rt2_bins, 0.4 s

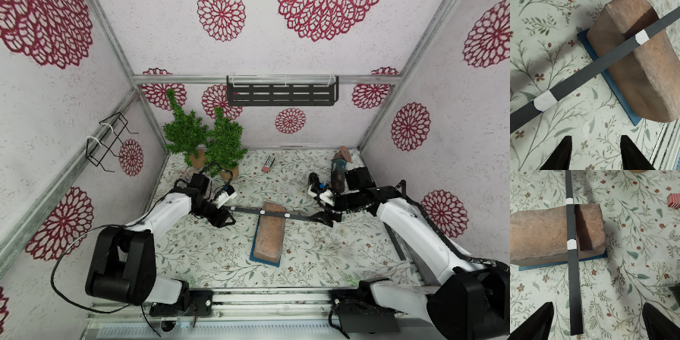R 274 -166 169, 25 62 -75, 92 -38 -1, 87. L 265 159 103, 5 -62 -78, -69 -59 42, 48. Camera -56 59 795, 63 0 -77, -1 -100 0

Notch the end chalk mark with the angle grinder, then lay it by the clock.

0 171 86 128 137 140 74 17 143 154 130 152 161 200 125
